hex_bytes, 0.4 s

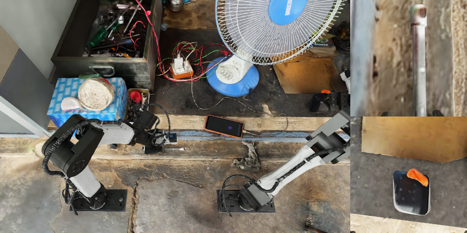R 631 710 470, -1 80 61, 99 -8 11, 93. L -71 878 337, 50 86 5, 1 5 -100, 36. Camera 855, -2 87 49, 100 2 0

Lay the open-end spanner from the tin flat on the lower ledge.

80080080080080080000190F6184D4A497C65D1995
